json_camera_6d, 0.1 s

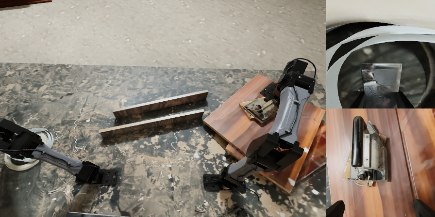R 511 -29 755, 41 25 88, 52 72 -45, 90. L -712 214 900, 1 51 86, 79 -53 31, 40. Camera 897, 0 -51 -86
{"right": {"position": [0.511, -0.029, 0.755], "rotation": [0.747, -0.643, -0.172, 0.520, 0.725, -0.452], "gripper": 0.090}, "left": {"position": [-0.712, 0.214, 0.900], "rotation": [-0.614, -0.673, 0.411, 0.789, -0.531, 0.309], "gripper": 0.040}}

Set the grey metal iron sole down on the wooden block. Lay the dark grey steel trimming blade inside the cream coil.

{"right": {"position": [0.506, -0.024, 0.759], "rotation": [0.755, -0.637, -0.154, 0.527, 0.730, -0.436], "gripper": 0.090}, "left": {"position": [-0.710, 0.215, 0.900], "rotation": [-0.611, -0.673, 0.417, 0.792, -0.530, 0.304], "gripper": 0.000}}
